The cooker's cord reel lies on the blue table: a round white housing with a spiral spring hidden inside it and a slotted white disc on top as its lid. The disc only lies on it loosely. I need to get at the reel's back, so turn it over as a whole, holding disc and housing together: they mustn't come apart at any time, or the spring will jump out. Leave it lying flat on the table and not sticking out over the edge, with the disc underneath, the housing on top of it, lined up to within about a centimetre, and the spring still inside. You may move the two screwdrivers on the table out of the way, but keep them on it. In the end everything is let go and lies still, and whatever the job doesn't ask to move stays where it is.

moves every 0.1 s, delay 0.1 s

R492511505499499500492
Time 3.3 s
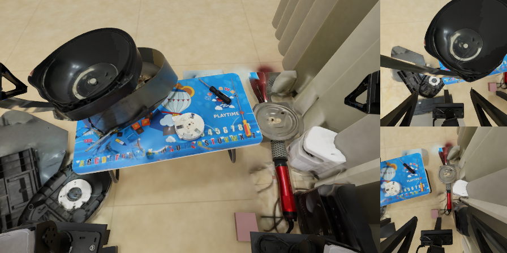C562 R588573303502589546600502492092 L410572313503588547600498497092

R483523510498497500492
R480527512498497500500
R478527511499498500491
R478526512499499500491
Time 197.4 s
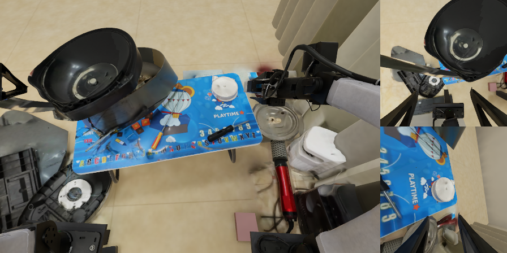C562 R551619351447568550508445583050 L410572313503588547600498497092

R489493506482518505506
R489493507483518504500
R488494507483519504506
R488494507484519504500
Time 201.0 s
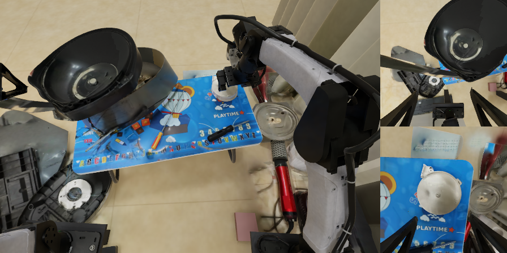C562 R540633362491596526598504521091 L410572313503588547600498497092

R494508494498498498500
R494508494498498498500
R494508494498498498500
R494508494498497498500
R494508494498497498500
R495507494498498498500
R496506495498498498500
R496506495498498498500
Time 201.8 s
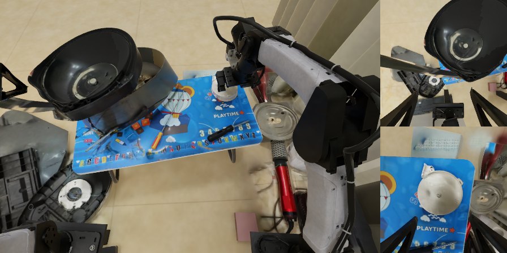C562 R540633362491596525598504522091 L410572313503588547600498497092

R496506495498498498500
R496504495
R495504495
R495504495
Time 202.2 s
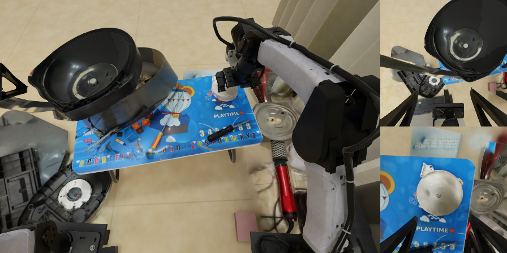C562 R540634362491596525598503522091 L410572313503588547600498497092

R495504495
R496503496
R496503496
R497503497
R497501498
R498500498
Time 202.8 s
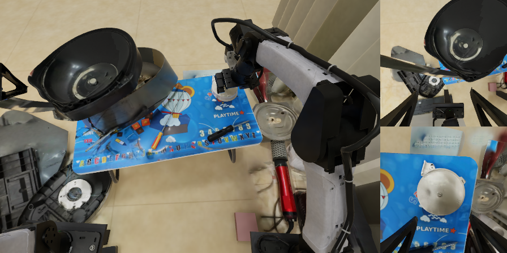C562 R539635361492597524597503522091 L410572313503588547600498497092

R498500498
R497500498
R498500498
R498500498
R498500498
R498500498
R498500498
R498500498
R498500499
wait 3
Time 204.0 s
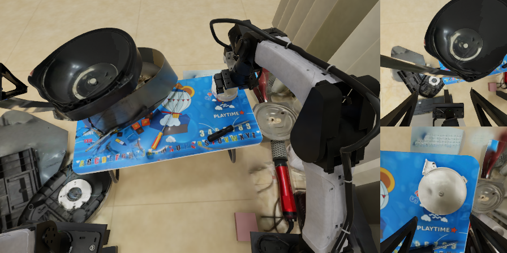C562 R539635360492597523597502523091 L410572313503588547600498497092

hold
R500504500
R500509500
R500513500
R500514499
R500513498
R500513498
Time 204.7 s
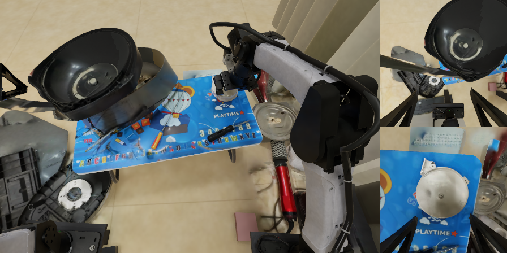C562 R539638361492597524597502523091 L410572313503588547600498497092

R500513498
R500512499
R500510498
R500508498
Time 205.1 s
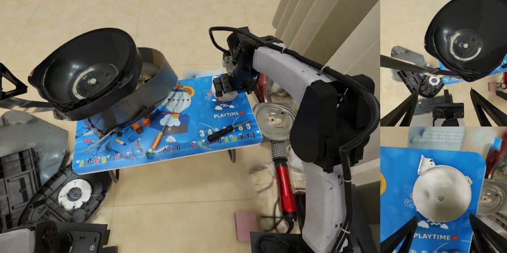C562 R539640361492597524597502523091 L410572313503588547600498497092

R500505499
R500504499
R500504499
R500504499
R500504499
R500504499
R500504499
R500504499
R500504499
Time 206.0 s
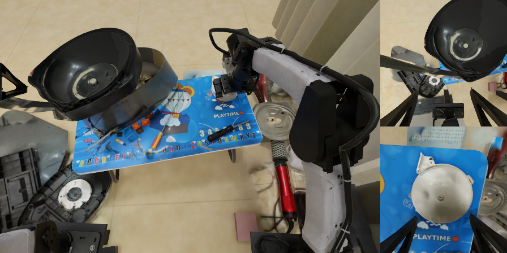C562 R538641360492597523597502523091 L410572313503588547600498497092

R500503499
hold
hold
hold
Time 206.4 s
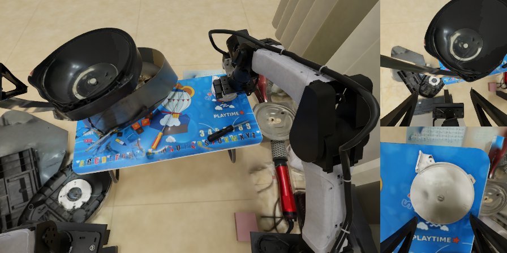C562 R538642360492597523597502523091 L410572313503588547600498497092

hold
R500501501
R500502503501500500500
R500502504
R500502503501500501500
R500502502
hold
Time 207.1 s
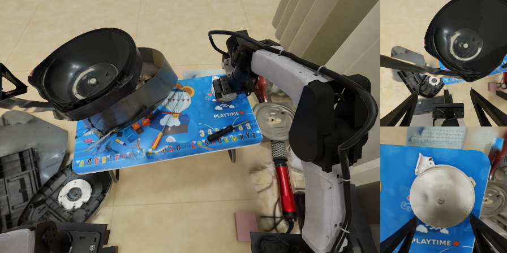C562 R538642361492597525597502523091 L410572313503588547600498497092

hold
hold
R501500500500500500495
R501500500500500500495
hold
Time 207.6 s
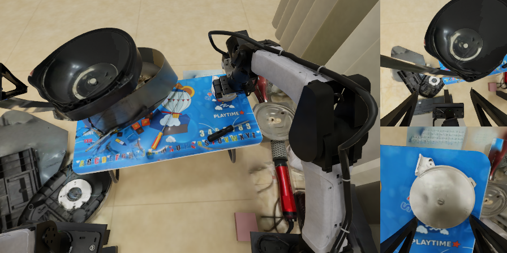C562 R538642361492597525597502523088 L410572313503588547600498497092

hold
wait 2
R501500501500501500495
R501500501500501500495
R501500501500501500495
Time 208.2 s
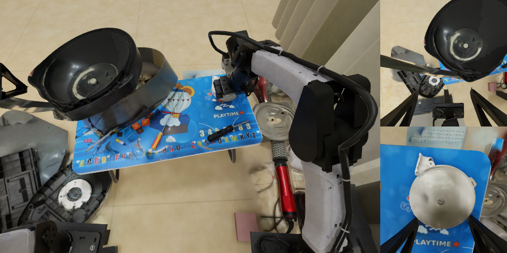C562 R538642361492597525597502523082 L410572313503588547600498497092

R501500501500500500495
R501500501500500500495
R501499501500501500495
R501499501500501500495
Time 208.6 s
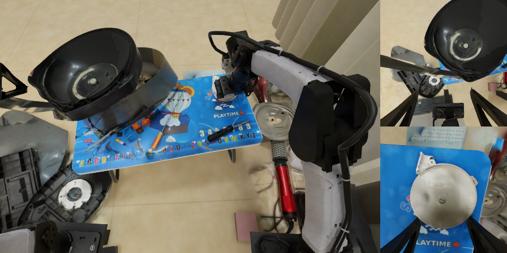C562 R538643361492597525597502523075 L410572313503588547600498497092

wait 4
R501497499
R501496498
R502495496499500500500
R502494495
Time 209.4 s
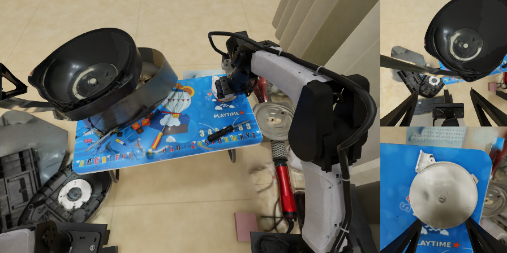C562 R538643361492597524597502523073 L410572313503588547600498497092

R502494496
R501493498
R501493498
R501493498
R501493498
R501494498
R501494498
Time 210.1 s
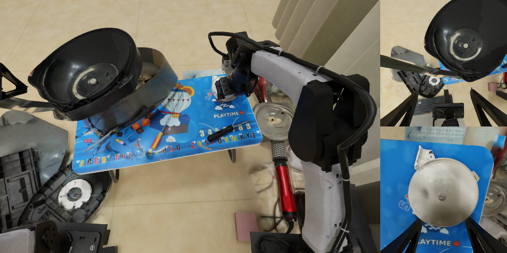C562 R539643360493597523597502523073 L410572313503588547600498497092

R501493499
R501492500
R500491500
R500492500
R501491500
R501491501
R500489501502500501519
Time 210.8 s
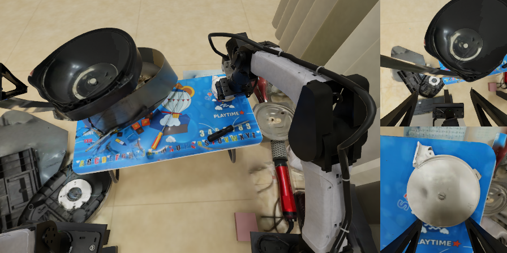C562 R539644360493597522597502523073 L410572313503588547600498497092

R500486501502500501519
R500477502504500501510
R500467503506500502500
R499454505509500502500
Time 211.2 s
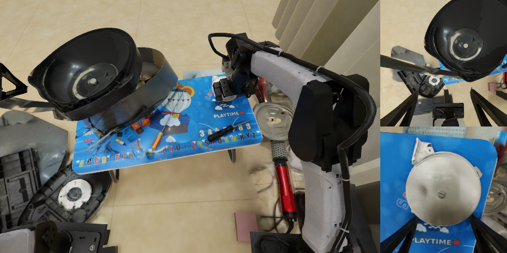C562 R539644359493597521597502523091 L410572313503588547600498497092

R499444505511500503500
R497447518513501504492
R495455530515501504492
R493466538515501504484
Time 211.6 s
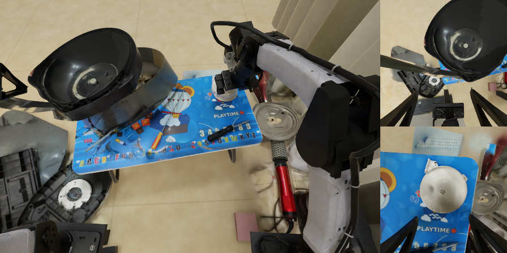C562 R538633361491595529597502524086 L410572313503588547600498497092

R492475541514501504484
R493490542512501503484
R494502540510501502484
R494505539509502502484
